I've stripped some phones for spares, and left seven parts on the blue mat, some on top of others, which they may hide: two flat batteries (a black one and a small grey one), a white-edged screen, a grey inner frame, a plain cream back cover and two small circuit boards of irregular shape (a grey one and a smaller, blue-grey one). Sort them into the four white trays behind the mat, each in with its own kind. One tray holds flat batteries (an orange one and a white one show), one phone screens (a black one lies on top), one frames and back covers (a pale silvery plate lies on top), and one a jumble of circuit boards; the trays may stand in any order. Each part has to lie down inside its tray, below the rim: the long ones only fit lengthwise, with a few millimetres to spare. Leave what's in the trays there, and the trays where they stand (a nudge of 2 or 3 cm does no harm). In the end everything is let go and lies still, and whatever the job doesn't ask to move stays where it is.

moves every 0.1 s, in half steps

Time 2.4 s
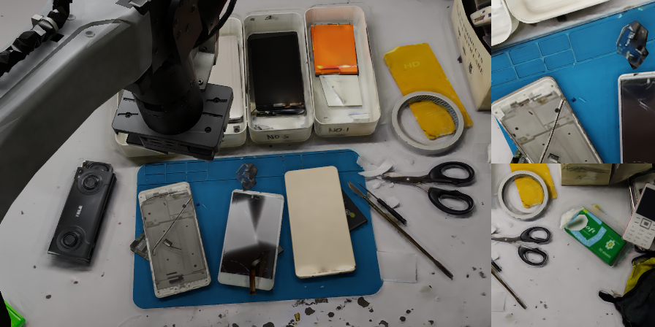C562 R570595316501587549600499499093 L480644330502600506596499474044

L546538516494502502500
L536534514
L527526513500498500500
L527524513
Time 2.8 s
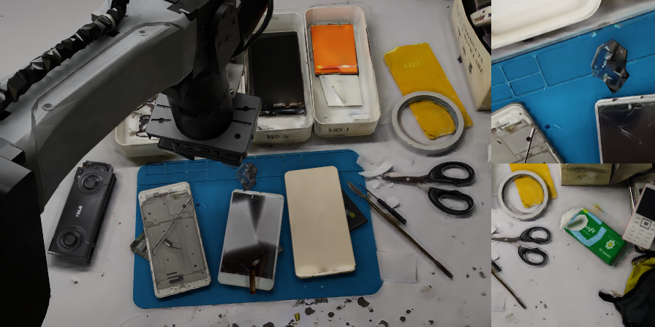C562 R570595316501587549600499499093 L485650331502600504596499472044

L525526510497498500500
L522524507
L518518508
L516512507
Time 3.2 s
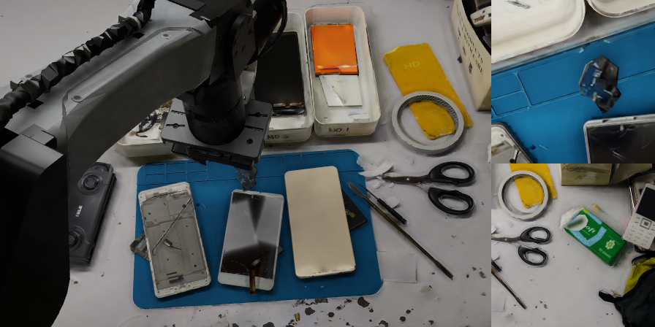C562 R570595316501587549600499499093 L487655332501600503596500472044

L516510507
L518512506
L517514504497500500500
L513510502
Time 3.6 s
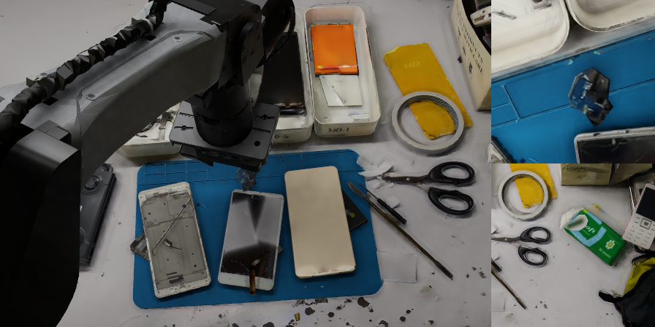C562 R570595316501587549600499499093 L489657333501600503596499472044

L508504503
L507498502
L505496503
L505496503
L505496503
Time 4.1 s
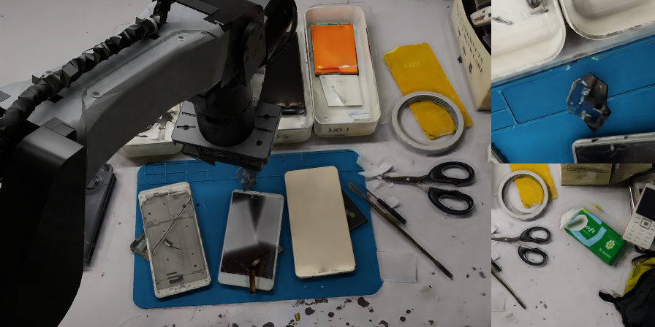C562 R570595316501587549600499499093 L490657334502600503596499472044

L504498499
L502500496
L500502494
L499502496
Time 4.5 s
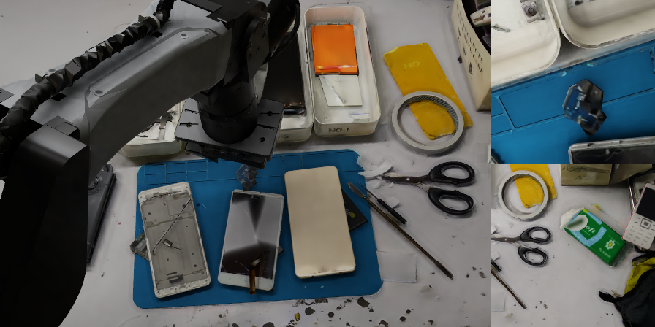C562 R570595316501587549600499499093 L490657334502600503596499472044

L499502496
hold
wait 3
L503508503
L505518509500498500500
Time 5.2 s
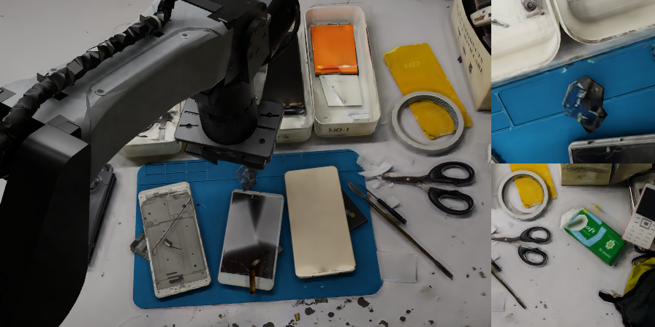C562 R570595316501587549600499499093 L490657334501600502596499472044

L511536516
L515548524501496502500
L516544525
L515536524506498498500
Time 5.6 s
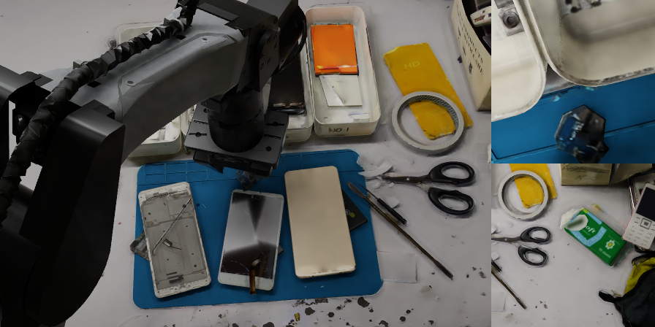C562 R570595316501587549600499499093 L491665335500600499596500473044

L511528522507498496500
L508526519507498496500
L503526513
L501528507
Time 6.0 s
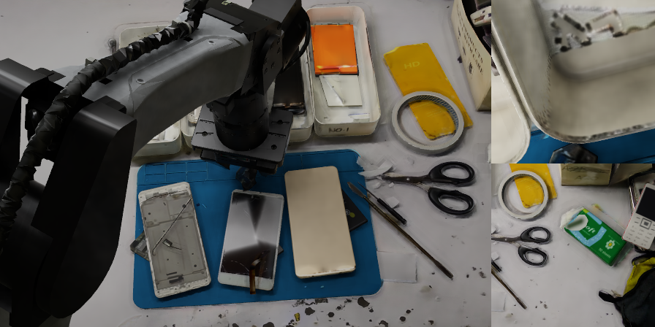C562 R570595316501587549600499499093 L493667337501600502597499474044

L498530501
L496532498
L495534497
L495532497
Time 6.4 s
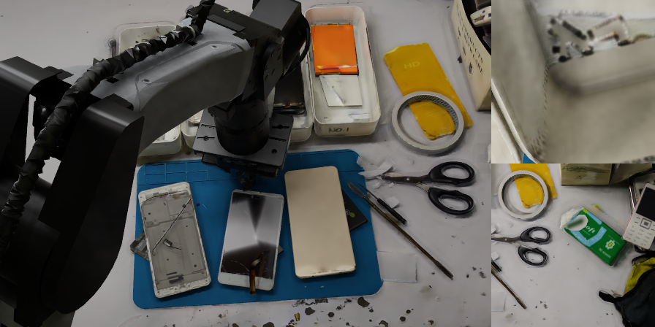C562 R570595316501587549600499499093 L493670337501600502597499474044

L495526497
L495520497
L495516497
L495514497
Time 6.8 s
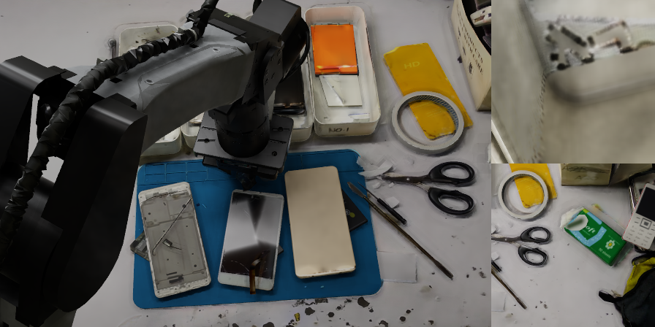C562 R570595316501587549600499499093 L493671338502600503597499474044

L493514495
L495512497
L496508498
L497508497
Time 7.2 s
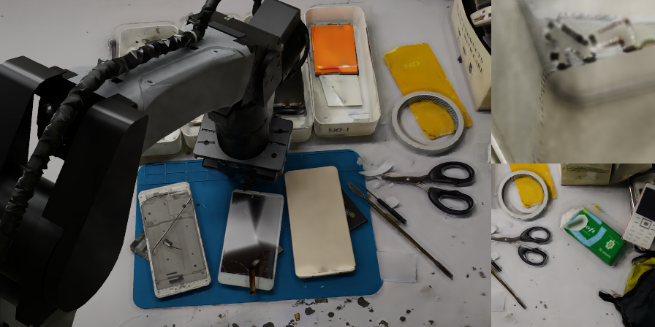C562 R570595316501587549600499499093 L493671337502600502597499474044

L497508497
L497508497
L497508497
L497508497
L497508497
L497508497
L499508496
L499508496
L497508497
L497508497498500501469
L497508497498500501469
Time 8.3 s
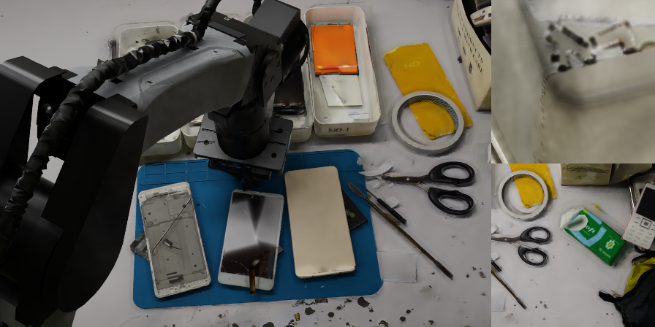C562 R570595316501587549600499499093 L493671338502600503597499474028

L496508495497500503483
L496508495497500503488
L498508494497500503488
L498508494497500503488
L496508495
L496508495
L498508494
L499506496
L499506496
L499508496
L499508496
L497508497
L499508496
L499508496
L499508496
L499508496
L499506496
L499496496
L497482497
L499450498
L499420498
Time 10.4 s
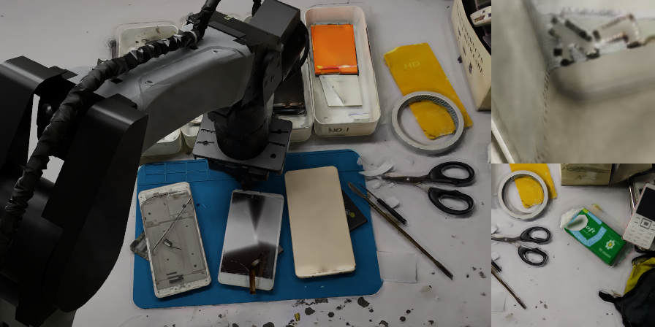C562 R570595316501587549600499499093 L493671337500600501597500474026

L487390509500496500490
L478368524505492496490
L455384536507486496490
L431404543507480496490
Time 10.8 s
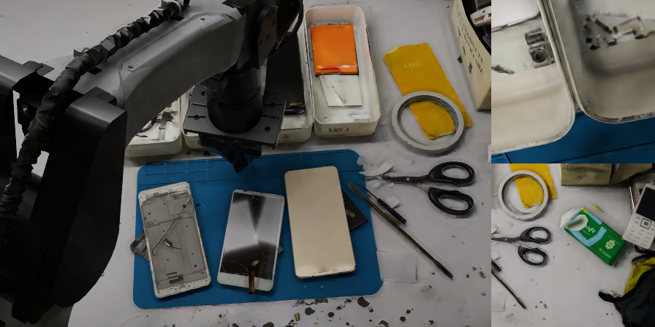C562 R570595316501587549600499499093 L489662340499600499598501479026

L425422541507478496490
L426432545510480497490
L432438550512482495490
L438442551512482495490
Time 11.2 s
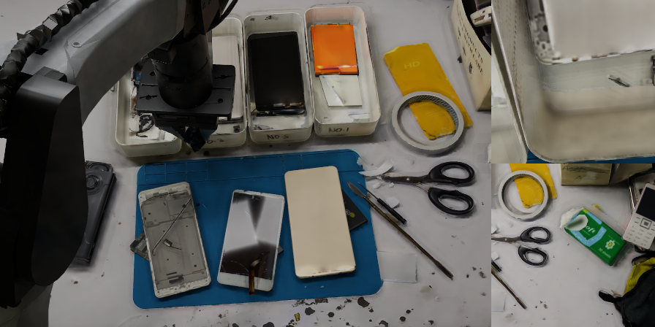C562 R570595316501587549600499499093 L477658346499600498600501492026

L457448542512488495490
L463456537510492497490
L469464529507494499490
L471464530507494499490
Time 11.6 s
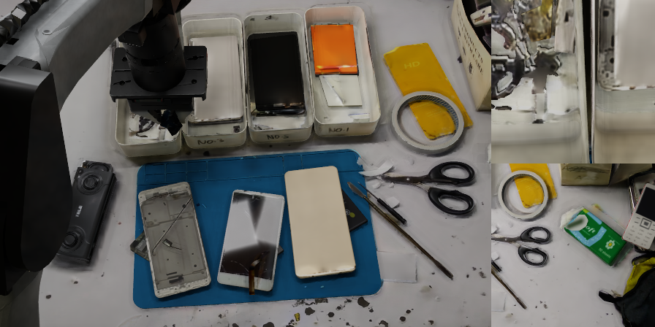C562 R570595316501587549600499499093 L470657350500600500600500499026

L468462530509494498490
L474462528509494498490
L478460524509496498490
L484462524509498498490
